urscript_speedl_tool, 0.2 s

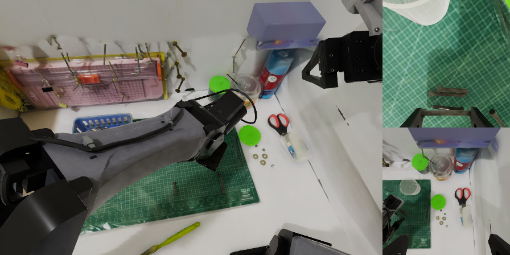R 262 249 276, -9 84 54, 99 0 16, 92. L 61 515 233, 12 96 26, 89 1 -45, 54. Camera 558, 5 85 52, 100 -6 0

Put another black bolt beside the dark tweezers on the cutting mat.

speedl(in_tool([0.000, 0.000, 0.000, 0.00, 0.00, 0.00]), a=5) # right
rq_move(0) # right
speedl(in_tool([-0.003, 0.010, 0.000, -0.03, 0.00, 0.07]), a=5) # left
rq_move(136) # left
